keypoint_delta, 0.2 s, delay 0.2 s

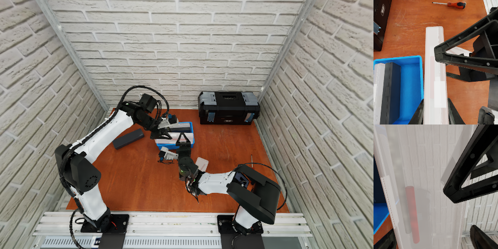R -17 592 378, -10 0 99, 1 -100 0, 86. L -78 570 390, 67 74 -1, 0 -1 -100, 26. Camera 800, 1 78 63, 100 -1 0

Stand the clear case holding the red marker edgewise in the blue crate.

R517479465494552471486547515 L500503535503497535502496482
